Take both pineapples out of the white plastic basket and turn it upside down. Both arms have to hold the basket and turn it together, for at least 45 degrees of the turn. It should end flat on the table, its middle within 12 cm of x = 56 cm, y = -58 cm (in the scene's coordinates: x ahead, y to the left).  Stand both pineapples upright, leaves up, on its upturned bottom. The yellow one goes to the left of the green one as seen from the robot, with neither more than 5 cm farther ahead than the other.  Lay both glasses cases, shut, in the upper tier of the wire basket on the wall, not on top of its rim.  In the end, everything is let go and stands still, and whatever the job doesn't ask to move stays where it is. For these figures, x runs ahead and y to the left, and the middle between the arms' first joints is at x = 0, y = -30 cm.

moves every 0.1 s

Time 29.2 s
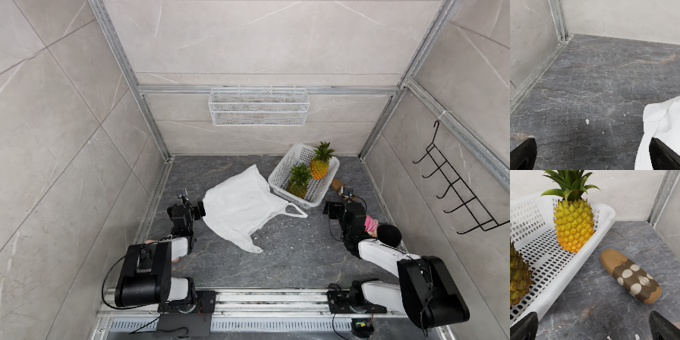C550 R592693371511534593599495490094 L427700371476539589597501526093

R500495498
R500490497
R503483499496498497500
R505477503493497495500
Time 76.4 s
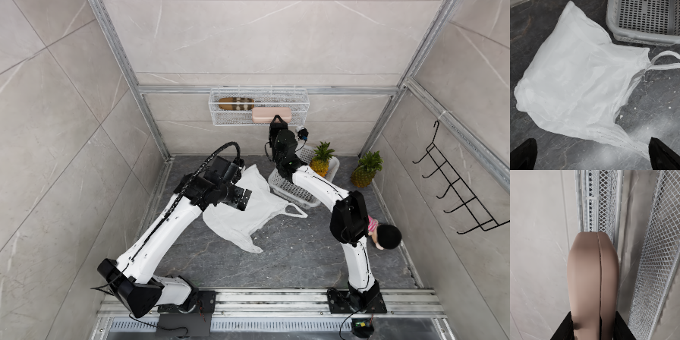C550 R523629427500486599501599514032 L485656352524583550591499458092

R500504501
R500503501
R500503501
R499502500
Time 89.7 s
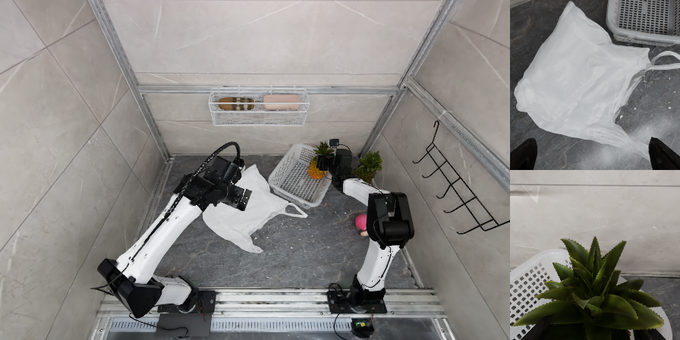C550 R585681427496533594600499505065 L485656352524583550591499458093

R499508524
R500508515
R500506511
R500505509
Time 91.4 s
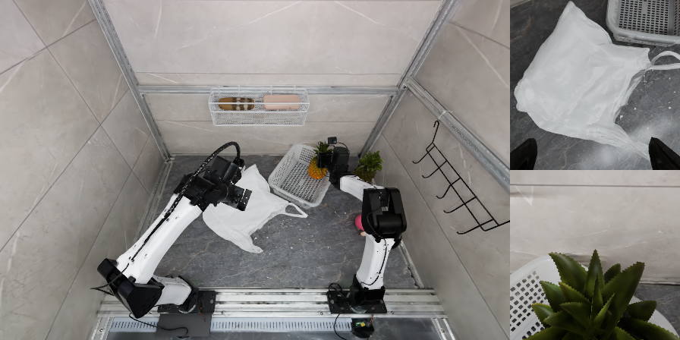C550 R585683433496532595600499505038 L485656352524583550591499458093

R500500499499500500460
R500501499499500501470
R500501499499500501472
R500501499499500501472
R500501499499500501472
R500494499
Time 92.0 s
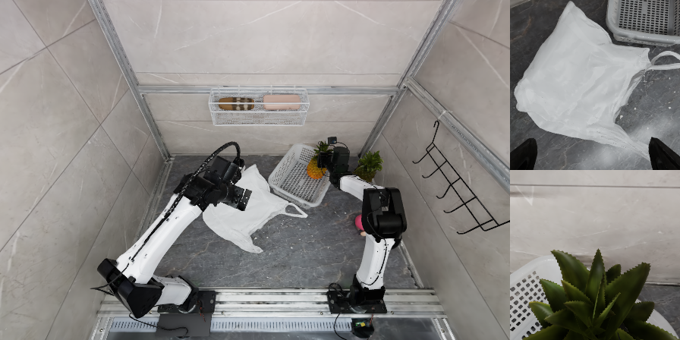C550 R585683433495532594600499505029 L485656352524583550591499458093

R500488499
R500472499
R500455498
R504436493503501501490
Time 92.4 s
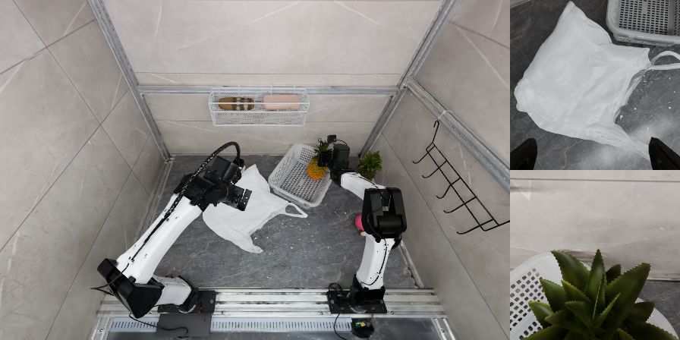C550 R585682433495538592600499505029 L485656352524583550591499458093

R509416487505502501490
R518407475508504501490
R525406466508505501490
R534422453507508500490 L504500505
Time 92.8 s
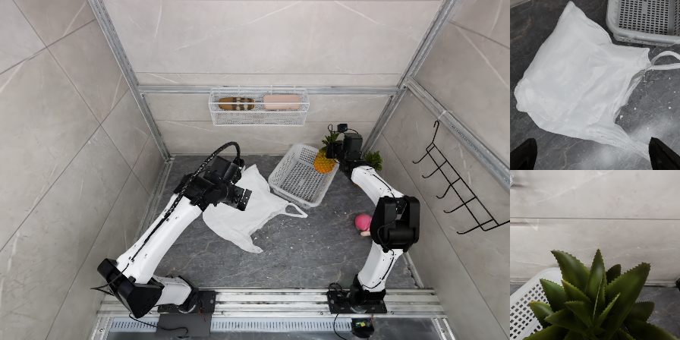C550 R591661426499537593600499502029 L485656352524583550591499458093

R540438447505509500490 L507501510500500498500
R545456442504511500490 L516502523500501496500
R548472440502512500490 L524504535500502494500
R552485442501514500490 L534507551501503490468
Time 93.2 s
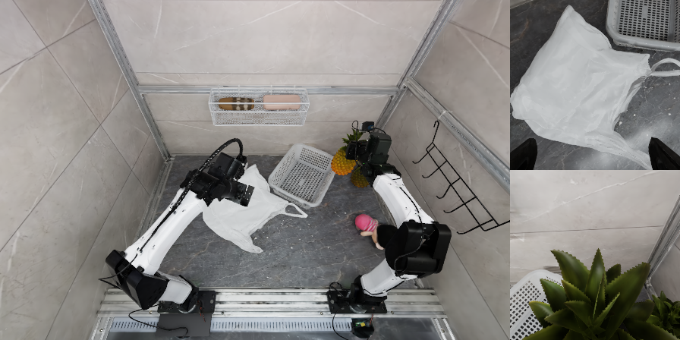C550 R606647409509535593600499491029 L488658358525583550591497458085

R553490444502515500490 L541509560502504487468
R555499449503515500490 L545514567503505485483
R556506454504516499490 L547517571505506484500
R555517464504515499490 L545523569505507484500
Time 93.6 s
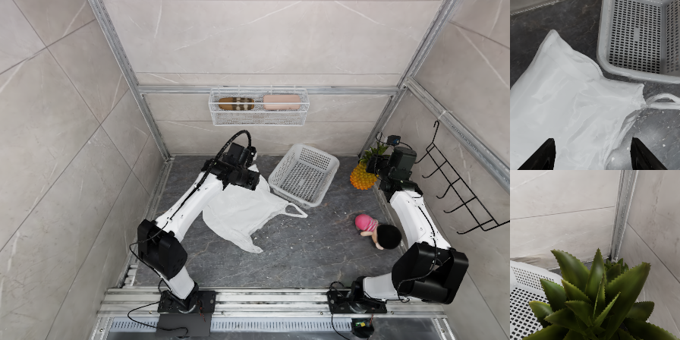C550 R623650394523538590597499476029 L498665375534581548590488457062

R554524473506515498490 L543526567506507484500
R547530484508512497490 L540528560506507486500
R541533491510511496490 L538529553507506488500
R530530498511507496490 L533524542507505490500
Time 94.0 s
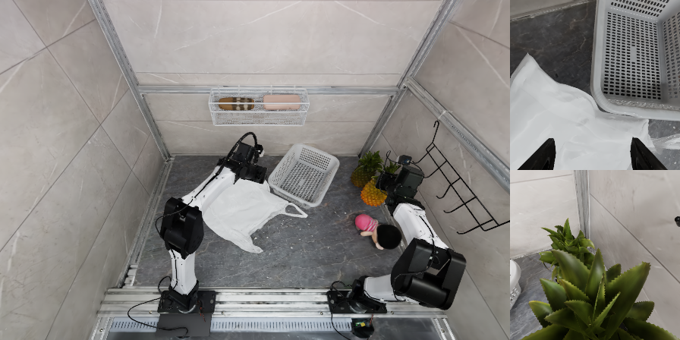C550 R641670384537542583591499460029 L509680394545576547586478454062

R522530503511505495490 L528520534506504492500
R513524505511503495490 L522511525505503494500
R507517506512501495490 L518506519504502495500
R504505507512501495490 L514501512503502496500
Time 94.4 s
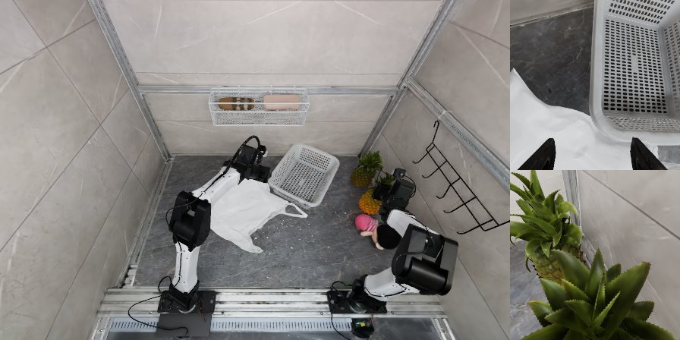C550 R644685383540541582590499457029 L513685400548573549584477452062

R504497506512501495490 L511500508503502496500
R502499503508501496490 L510500506502502497500
R501501501506501497490 L509502505501502498500
R501501500504501498490 L508503503
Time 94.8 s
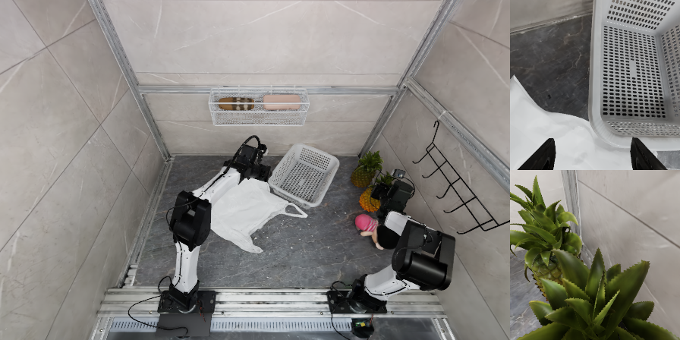C550 R645685385541535584590499457029 L514684401549571550584477451062

R500501499503500499490 L508504503
L507503503
R500502499 L504502502
R500502498 L502500501
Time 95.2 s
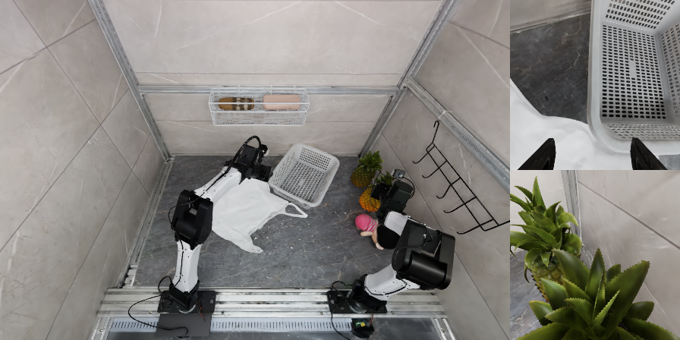C550 R645685385541535584590499457029 L515686402550571549583476450062

R500502498 L501498501
R500502498 L501498501
hold
hold
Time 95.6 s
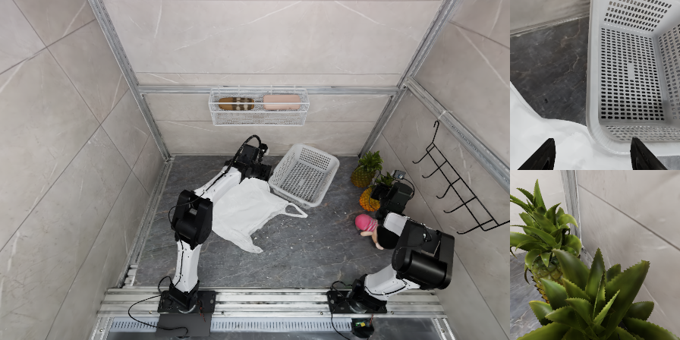C550 R645685385541532585590499457029 L515685402551570550583476450062

L499502499
L499502499
L500502499
L500502499
L499502499
L499502500
L499502499
L500502499
L500502499
L499502500
L499502500
L499502500
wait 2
R499501500500500500540 L503506502
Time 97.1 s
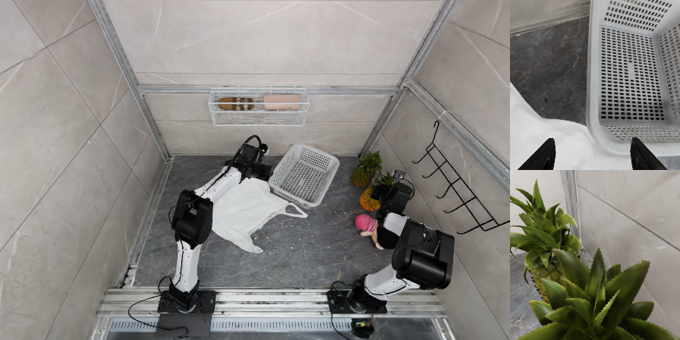C550 R645685385542532585590499456032 L515685402551570550583476450062

R499501500500500500540 L507511504
R500501500500500500534 L514521510
R500498501500500500505 L522526515501499499500
R498493496 L525524518
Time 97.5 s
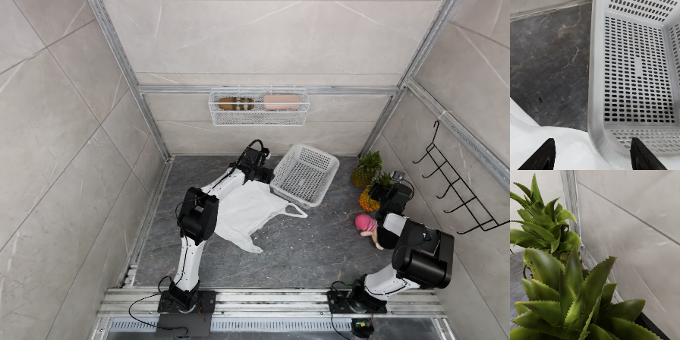C550 R645686384541533585590499456070 L518695404549573547584475451062

R495490491 L525518520503498498500
R489482478 L522509521504498498500
R483473467 L519504522505498498500
R480466461 L514500518505499498500
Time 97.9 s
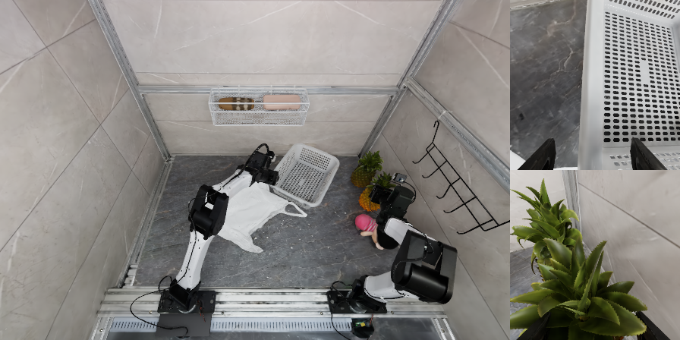C550 R642681378541533585590500456070 L524703409550573547584474451062

R480467459 L511500513504499499500
R484480467 L508497508503499499500
R487493474497500501500 L506493506503499499500
R492504485495500502500 L505491504503500499500
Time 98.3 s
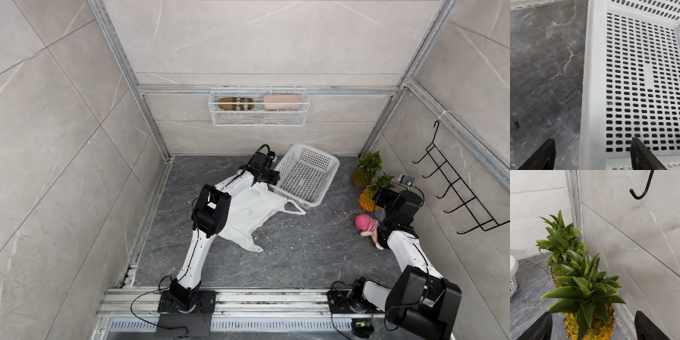C550 R637671368542529586590500456070 L525705410550573548584475452062

R495509491495500502500 L505490504503500499500
R497505495497500501500 L505491504503500499500
R498501497 L505491504503500499500
R498499497 L504493503
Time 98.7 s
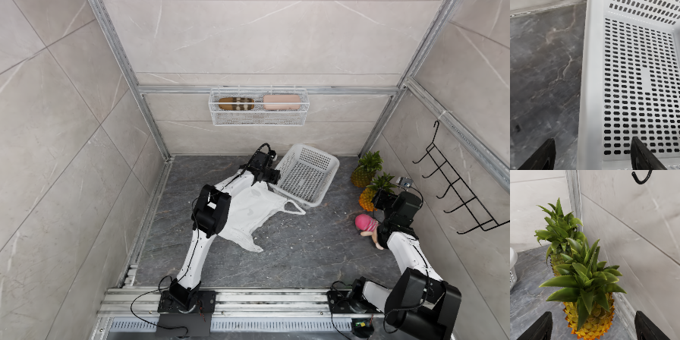C550 R637674367541532585590500456070 L526703411550571549584475451062

R498498497 L503497501
R499497498 L501499501
R500497498
hold
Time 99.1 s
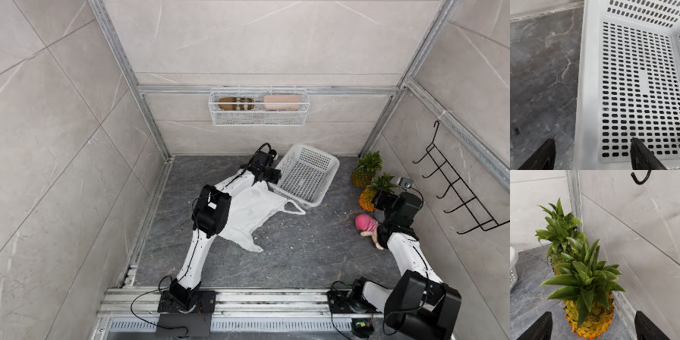C550 R636673367541532585590500456070 L527703411550571550583475451062

hold
hold
L500500500500500500460
L499500500500500500460
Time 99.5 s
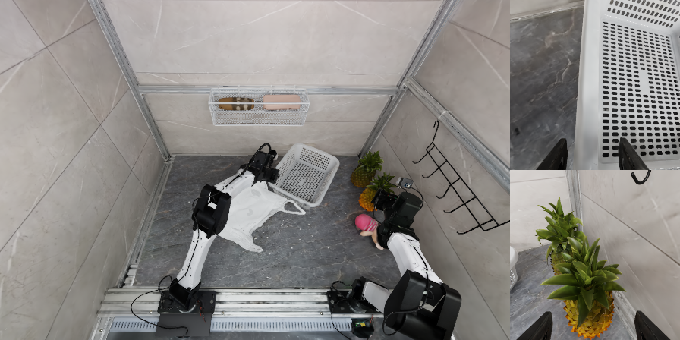C550 R636673367541532585590500456070 L527703412550571550584475451032

L499500500500500500460
L500500500500500500478
L500500500500500500483
L500500500500500500483
L500500500500500499483
R494498502501500502500
R488496503503500504500
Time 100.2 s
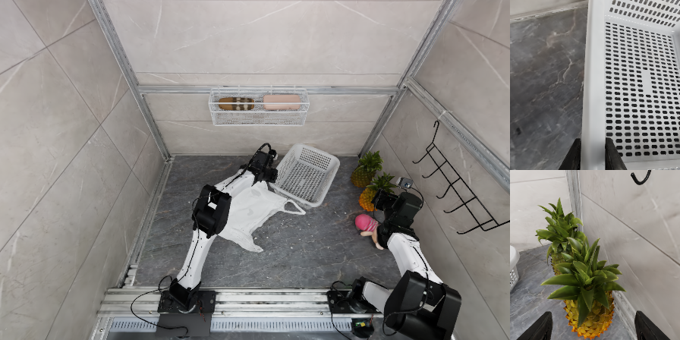C550 R636673367541532585590500457070 L527703412550571550584476451018

R475492505505500509500
R465490507508500514500
R451487506510501521500 L500496499
R444486505512503527500 L501493498
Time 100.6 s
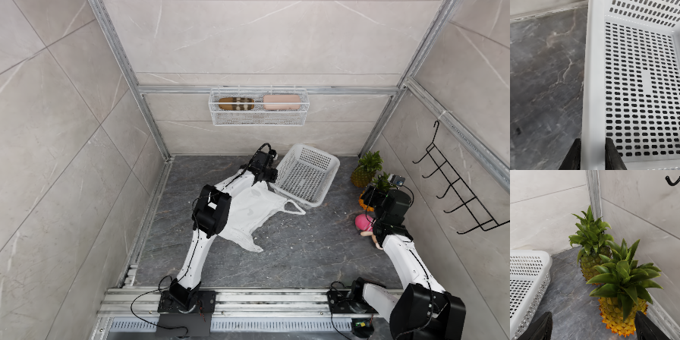C550 R624670369534530589591512461070 L527703412550571550584476451018

R436485500514503533490 L501486495
R435485496515505537490 L502479493500499499490
R436488489514505541494 L503470488499496499490
R438493484513506543500 L504461482498493498490
